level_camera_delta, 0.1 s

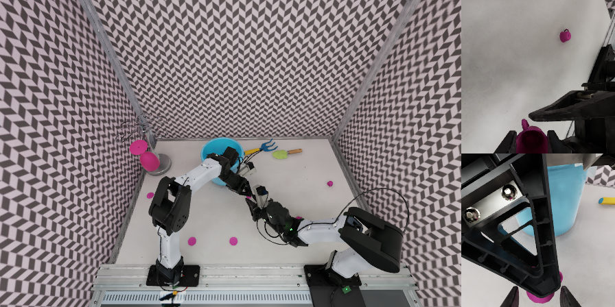R 72 767 375, -55 33 77, 83 12 54, 35. L 62 754 396, 66 72 -22, 48 -63 -61, 25. Camera 887, -2 77 64, 100 2 0

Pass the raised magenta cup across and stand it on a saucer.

R506497491500500500501 L496501505501500500493
